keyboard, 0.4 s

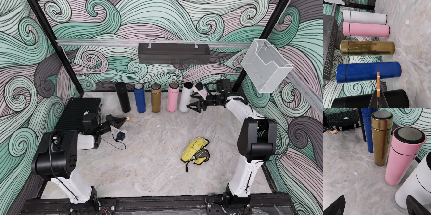R 178 628 571, -83 45 32, 37 2 93, 83. L -193 702 492, 75 21 63, -10 97 -21, 3. Camera 828, 2 77 64, 100 -2 0

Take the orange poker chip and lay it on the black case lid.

R> d32 r9 w55 i1 e5 L> a117 r2 w3 k7 q26 j7 x3
